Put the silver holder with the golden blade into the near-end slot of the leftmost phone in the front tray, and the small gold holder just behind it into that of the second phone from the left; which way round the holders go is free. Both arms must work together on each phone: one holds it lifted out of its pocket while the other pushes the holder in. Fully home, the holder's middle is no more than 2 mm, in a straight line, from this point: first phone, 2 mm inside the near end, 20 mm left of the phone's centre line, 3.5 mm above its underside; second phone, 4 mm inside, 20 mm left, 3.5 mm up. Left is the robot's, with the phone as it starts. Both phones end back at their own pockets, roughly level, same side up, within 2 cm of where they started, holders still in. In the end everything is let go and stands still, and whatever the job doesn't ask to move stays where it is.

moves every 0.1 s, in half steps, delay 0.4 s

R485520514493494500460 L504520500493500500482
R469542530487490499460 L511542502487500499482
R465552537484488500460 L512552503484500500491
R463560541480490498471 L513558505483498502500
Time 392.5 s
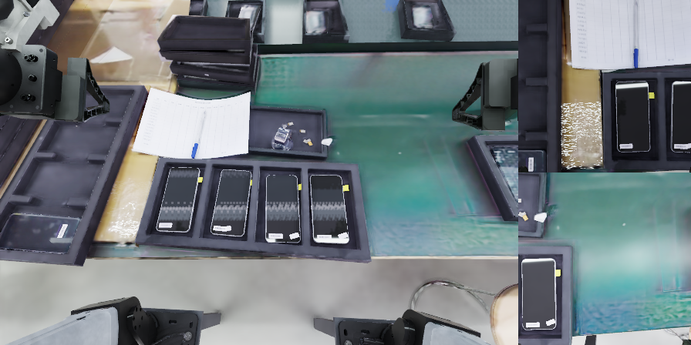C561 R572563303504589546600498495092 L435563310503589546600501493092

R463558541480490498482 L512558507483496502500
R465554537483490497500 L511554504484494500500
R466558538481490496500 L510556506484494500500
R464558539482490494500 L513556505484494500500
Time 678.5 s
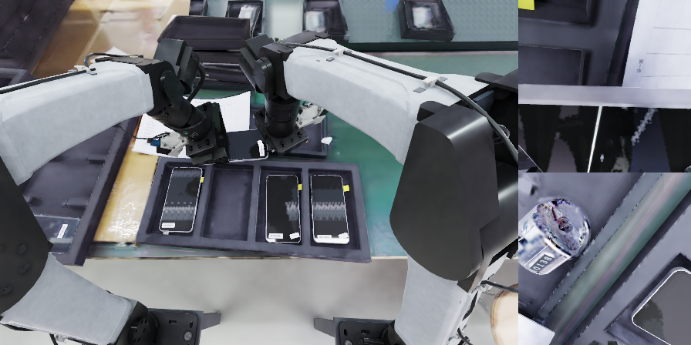C561 R507619330500599514552512415007 L477617331538590520486485598076

R496490502
R495490504
R495490504
R495490504
R495492504
R496494502
R497496501
hold
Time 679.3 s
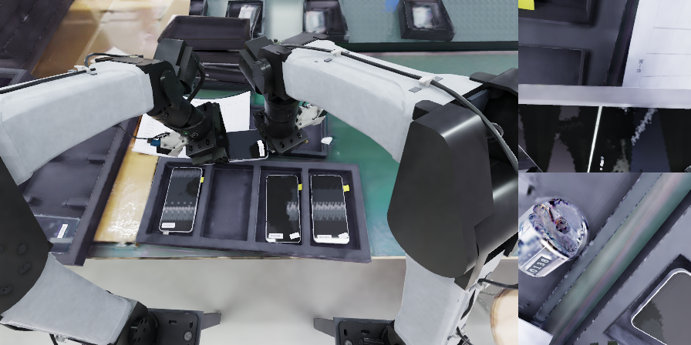C561 R507618330500599515552512415007 L477617331538590520486485598076

hold
hold
hold
R498498499502498501494
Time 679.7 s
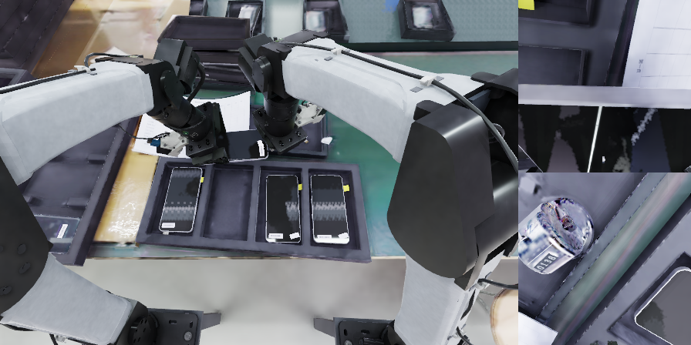C561 R506618330500599515552513416007 L477617331538590520486485598076

R495498497
R494498494
R495498493
R497498494500498500494
R497498494
R497498494500498500494
R496498495
R496498495500498500494
R496498495
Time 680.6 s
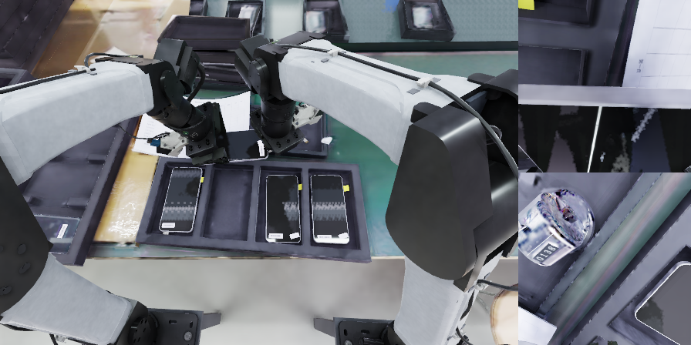C561 R505618330499599515553513416007 L477617331538590520486485598076

R494498494500496500494
R492498493
R490498494
R488498493
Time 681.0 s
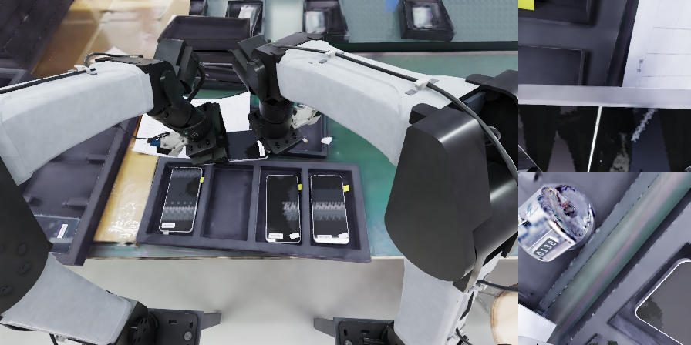C561 R504618329500599515554513417007 L477617331538590520486485598076

R486498492500496504494
R484498491500494504494
R484498488498494503494
R500500500500500500494
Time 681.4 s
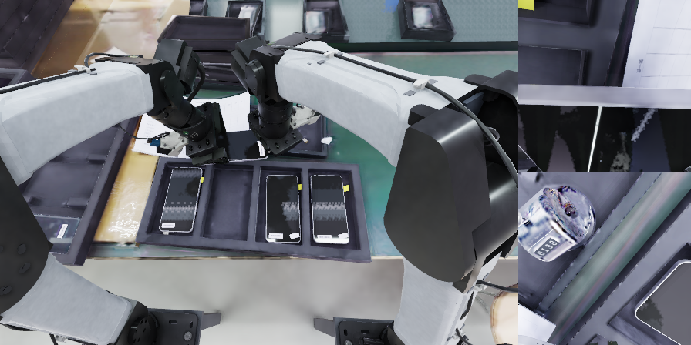C561 R504618329501599516554513417007 L477617331538590520486485598076

hold
hold
hold
R498494499
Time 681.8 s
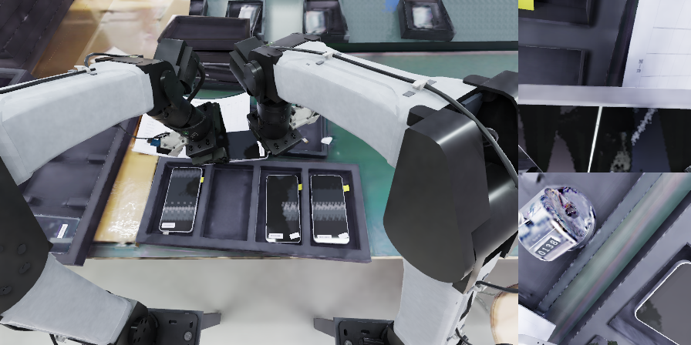C561 R504618329502599517554513417007 L477617331538590520486485598076

R497488498501500503494
R494486499501500505494
R493484500503500506494
R493482500503500506494
R492480498502498508494
R492478498502498508494
R492476498502498508494
R492474498504498509494
R491472499504498509494
R492470498504498509494
R490468497506498510494
R491466499506498510494
R492464498506498510494
R492462498506498510494
R500500500500500500494
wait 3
R495498504501500503494
R492498507502500504494 L500500500
R487498511505500507494 L501500498
R483496513507500508494
R481496517507500508494
R480496518507498511494 L502500497
R479496520509498512494 L502500497
R476496521509498512494 L505500496
R500500500500500500494 L500500500500500500490
R500500500 L500500500
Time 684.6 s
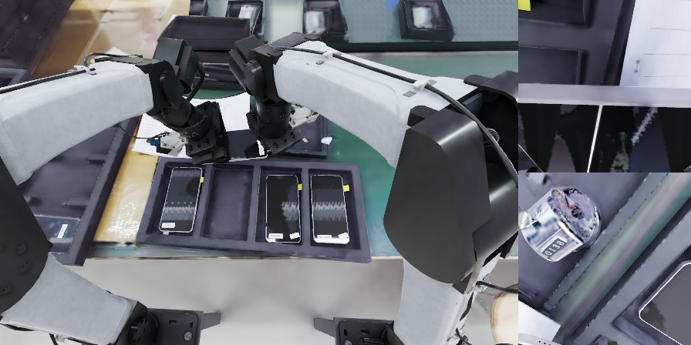C561 R504617330501598518554515417007 L477617332538590520485484598076

hold
R497500505
R497500505
R497500505
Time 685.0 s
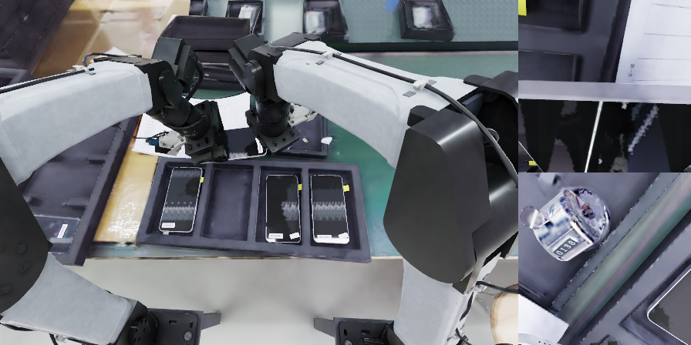C561 R503617331500598519554516417007 L476617332537590521484484597076

R492500509504500505494
R489500512506500506494 L500500500
R486500517506500506494 L501500498
R482500519507500508494 L504500498499500497490
R481500521508500509494 L504500498
R479500525510500510494 L505500496
R479500525510500510494 L507500492
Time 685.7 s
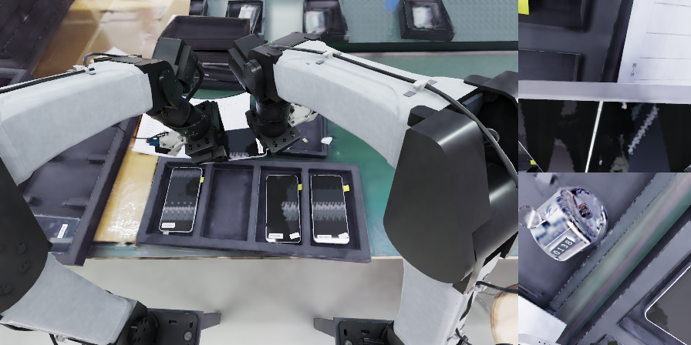C561 R503617331500598520554516417007 L476617332537590521484484597076

R479502525508500509494 L509500492
R479500525510500510494 L512500491498504496490
R477496528512500511494 L513500489498506496490
R500500500500500500494 L500500500500500500490
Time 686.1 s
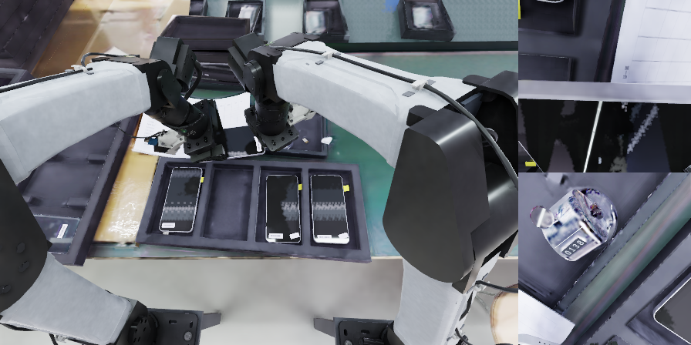C561 R502617333499598522554519418007 L475616333536590523482482597076

R500500500500500500494 L500500500
hold
R497498505
R497498505
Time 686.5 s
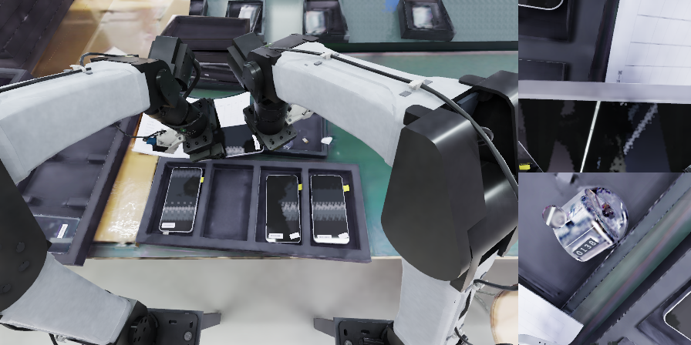C561 R501617334497597523553521418007 L474617334535590524481481596076

R498500503501516505494
R497500501499530509494
R498502499498542511494
R497502498497550512494
R495504497497552512494
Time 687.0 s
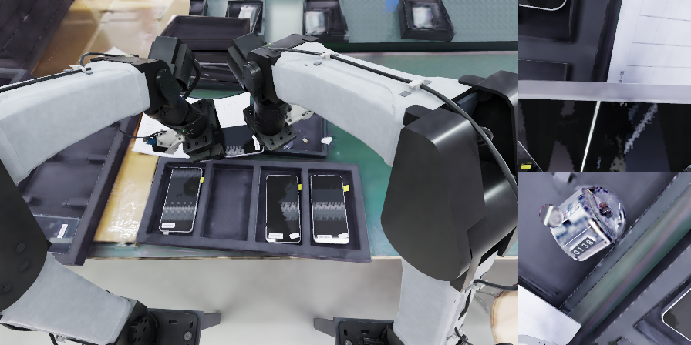C561 R501618334498597523553520417007 L474617334535590524481482597076

R495504497497554512494
R493504496497540510494
R492504493495524509494
R491504492496512507494 L500498504
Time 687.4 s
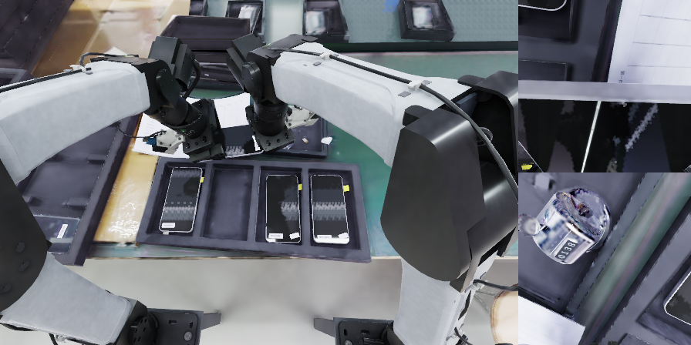C561 R502618333498598521533521408007 L474617334535590524482482597076

R489504491494504506494 L500498504
R486506488493500508494 L500498504
R485506487493498508494 L500498504
R484506484491498508494 L499498506
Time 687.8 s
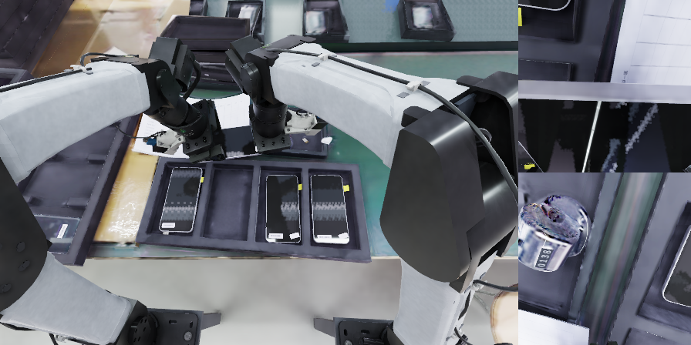C561 R502618332499598520517520404007 L475617333536591523482483597076

R485506482491498508494 L497496505
R482506483491498508494 L497496505
R478506483490496510494 L497496505
R476506482490496513494 L497496505
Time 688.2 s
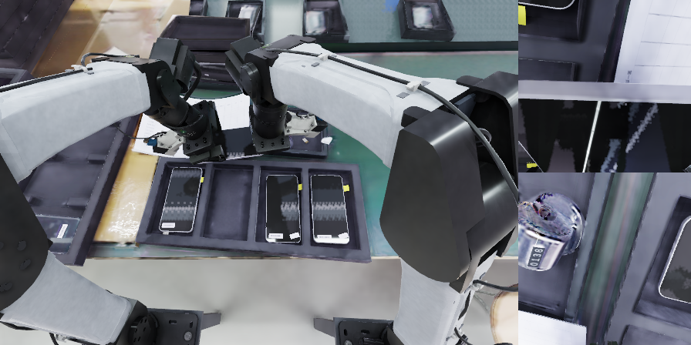C561 R501618331498598519516519403007 L475617333536591522482484597076

R473506482490496513494 L497496505
R471506478489494515494 L497498505
R468506475487494515494 L497498505
R467506474486494517494 L497498505
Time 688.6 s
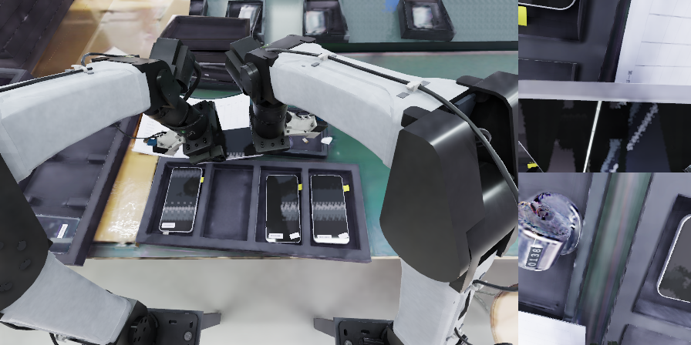C561 R501618331498598518516518403007 L475617333536591522483484597076

R500500500500500500494 L497498505
L499498506
L500498504
R498502496 L500498504
R496502495
R494504494496498502494
R490504494497498505494
R485506494496498507494
R483506493495498509494
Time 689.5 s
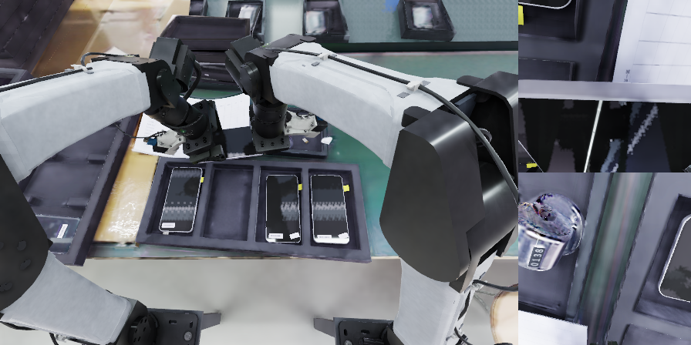C561 R501618331498598519515519403007 L475617333536591522482483597076

R482506492494496510494
R478506490494496510494
R475506488493496512494
R471506486492496514494
R468506484491494516494
R466506483490494517494
R464506479489494519494
R462506478486492520494
R458506476486492520494
R457506475485492521494
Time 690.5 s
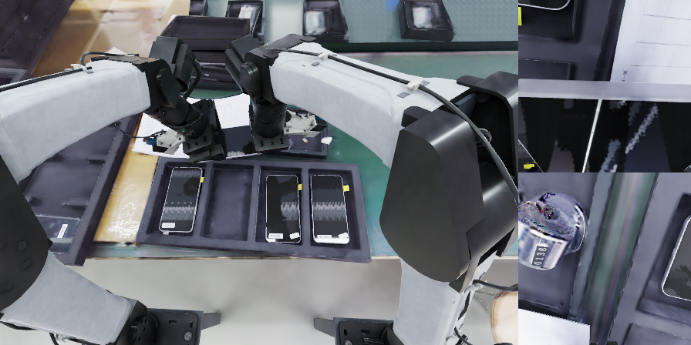C561 R501618331498598519515519403007 L474617333535591523482483597076

R454504471485492521494
R451504469484490523494
R449504468484490523494
R500500500500500500494
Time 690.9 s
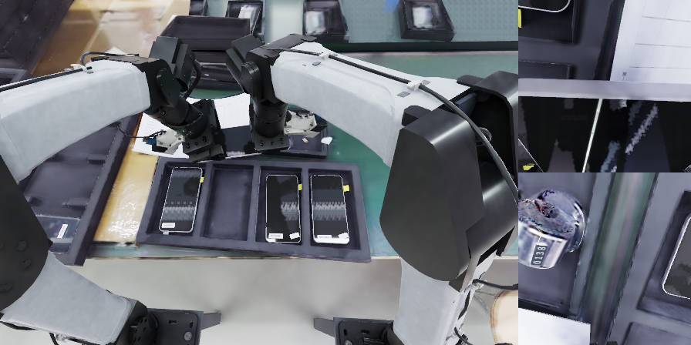C561 R501618332496598519515519403007 L474617333535591523482483597076

hold
hold
R497500498
R492502498498498503494
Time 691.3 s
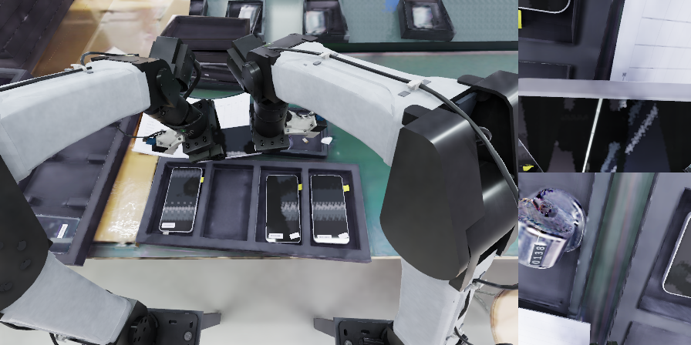C561 R501618332496598518514519403007 L474617333535591523482483597076

R488502497499498506494
R485502498498498508494
R481504496498498508494
R477502496498496511494
R474502497497496512494
R470502496496496514494
R466502494495496516494
R463502492494494518494
R461502491493494519494
R459502488492494521494 L502500497
R457500487491494523494 L502500497
R453500485491492523494 L504500498
R451500481490492525494 L505500496
R449500480490492525494 L505500496
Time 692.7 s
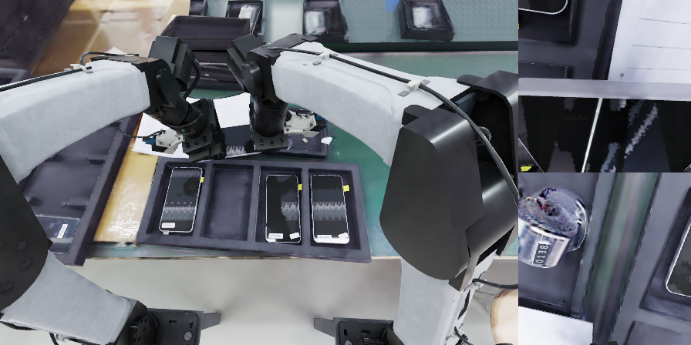C561 R500618332495598519514519403007 L474617334535591523481482597076

R500500500500500500494 L505500496
L505500496
L505500496
L505500496
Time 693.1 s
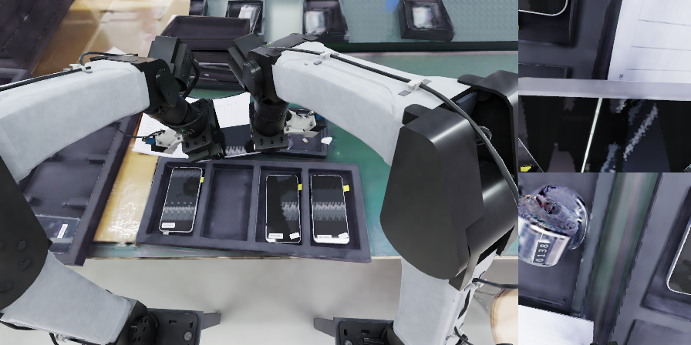C561 R500618332494598519514519403007 L474617334535591524481482597076

R492500498498498503494 L505500496
R490498497 L505500496
R487498495499498506494 L505500496
R485498494498498508494 L505500496
R482498492497496510494 L504500498
R478498490496496511494 L504500498
R475498488495496513494 L504500498
R472498488494496515494 L504500498
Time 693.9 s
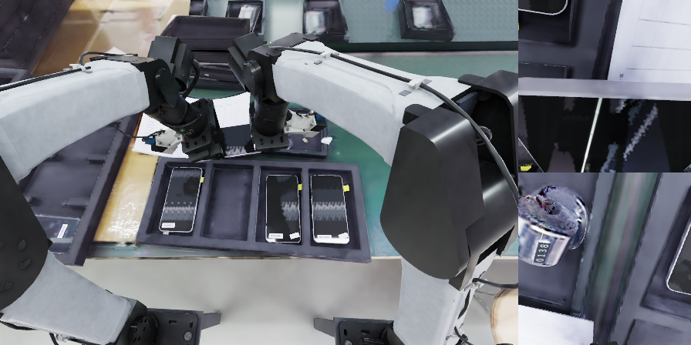C561 R500618332494598518514519403007 L474617334535591523481483597076

R470498485493494517494 L504500498
R465496484492494518494 L504500498
R463498483492494518494
R460496481491494520494
R458496480490492522494
R455496478489492524494
R500500500500500500494
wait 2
R495500501
R495500501
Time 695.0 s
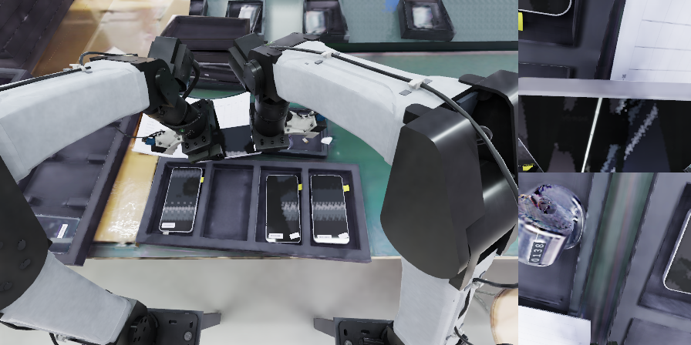C561 R500618332494598517514518403007 L474617333535591523481483597076

R495500501
R495500501501500503522
R495500501501500503522
R495500501501500503516
R495500497
R495500497
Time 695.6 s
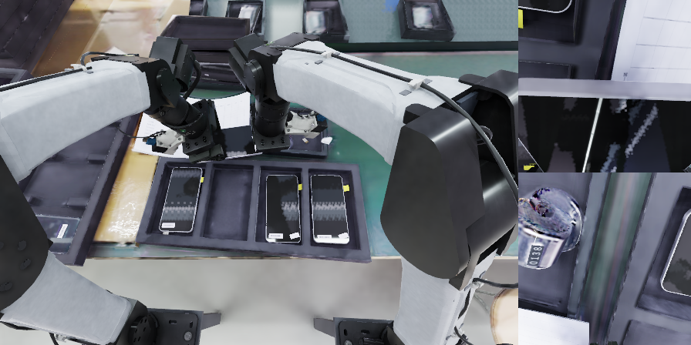C561 R501618331495598517514518403012 L474617334535591523482483597076

R495500497
R495500497
R495500497
R495500497
R495500497
R495500497
R495500497
R495500497
R495500497
R502500504
R508500509501504503500
R517500514501506503500
R528500519501508503500
R535500523501510503500
R539500520500512500500
R540502519499510497500
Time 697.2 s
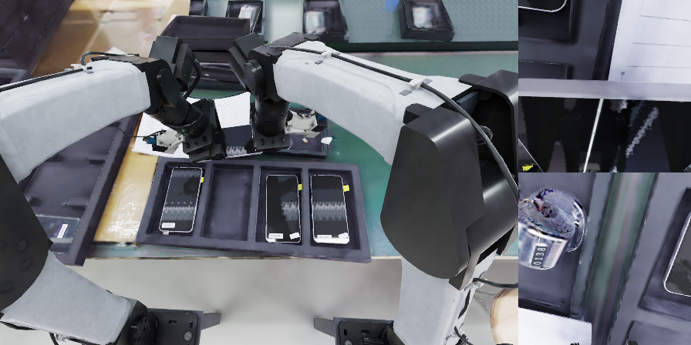C561 R501618332494598518513518403028 L474617334535591523482482597076

R538502515500510496500 L493502500
R533508510500508493500 L490502501501496505490
R532514509498506492500 L490504501501496505490
R532516509496506491500 L490504501501496505490
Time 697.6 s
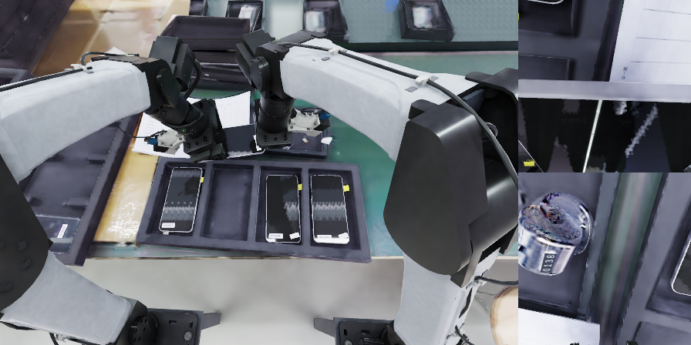C561 R502618334491598518510519402029 L476616333538590522482483597076

R533522507496506491500 L490504501501496505490
R533526507494506490500 L490504501501498505490
R533524507495506488472 L490504501501498505490
R533522507497506489472 L492502502
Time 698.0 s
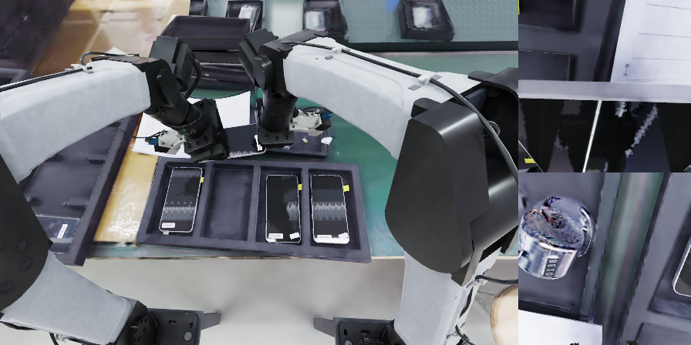C561 R502618334491598518509519402029 L476616333538590522482483597076

R534516513500506488491 L496502495
R534514513500506488494 L497502494
R534514513500506488494 L497502494
R536514514500506488494 L496500495
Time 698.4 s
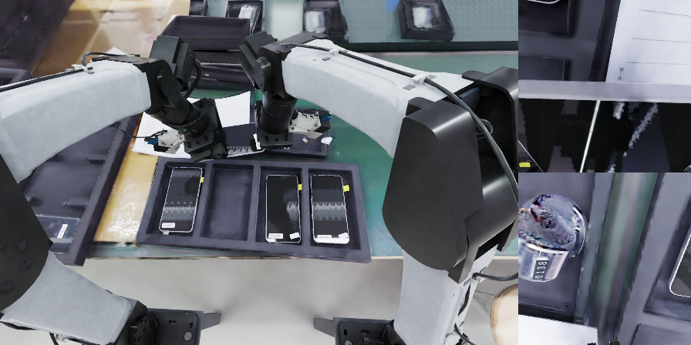C561 R502619333490598515510516402007 L475617334536590524480482596076

R536510514503506488494 L498498496
R536508514503506488494
R531506514502506489494
R530504513503506490494
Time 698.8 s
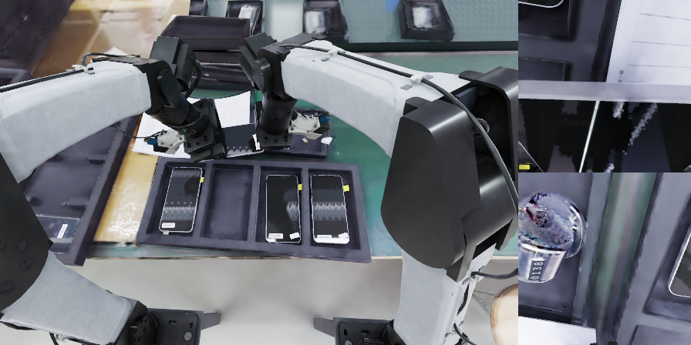C561 R501620333490598514510515402007 L475617334535590524480482596076

R515500506503502495494
R487494495 L501492510
R478494490500494504494 L502494508
R478494490499496506494 L500494507
